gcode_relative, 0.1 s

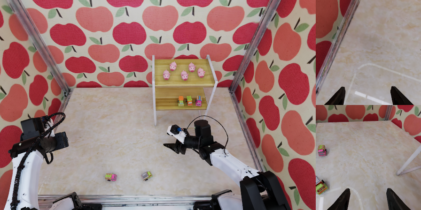R 276 -95 151, 34 85 -41, 94 -34 7, 57. L 260 406 177, 53 17 -83, 33 -95 1, 69. Camera -110 -40 890, 63 -1 -78, -2 -100 0

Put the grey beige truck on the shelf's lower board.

T1 G91 G1 X-8.5 Y6.8 Z-4.9 A-0.1 B0.2 C4.0 S59.9
T2 G91 G1 X0.0 Y0.0 Z0.0 A0.0 B0.0 C0.0 S69.3
